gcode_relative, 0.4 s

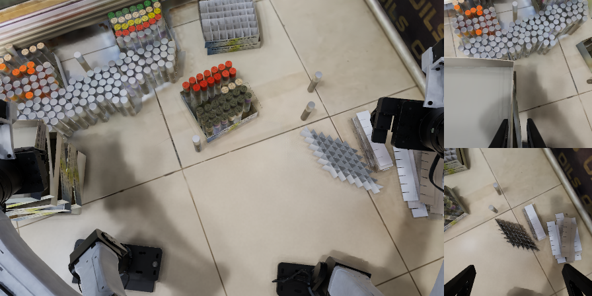R 272 -273 311, 49 0 -87, 0 -100 0, 95. L 163 340 242, 56 9 -83, 19 -98 2, 22. Camera 35 -3 810, 30 3 -95, 11 -99 0

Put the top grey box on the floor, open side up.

T2 G91 G1 X-0.5 Y-0.3 Z-7.1 A-0.2 B0.3 C0.1 S1.6
